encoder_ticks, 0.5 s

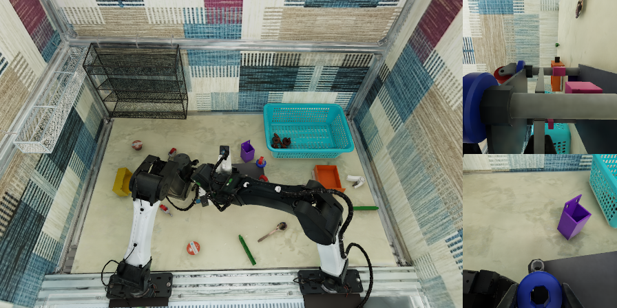R joints 59 113 84 -27 50 48, 354 28 142, 83 -10 -54, -10 -99 2, 37. L joints -19 135 57 80 82 90, 342 16 81, -18 -98 0, 1 -1 -100, 6. Camera -168 33 982, 57 -3 -82, -2 -100 1
2717,3334,3003,1740,2622,2589,37,1837,3588,2701,2957,2983,3068,6

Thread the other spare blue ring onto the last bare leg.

2717,3335,3010,1747,2631,2589,30,1837,3588,2701,2957,2983,3068,0
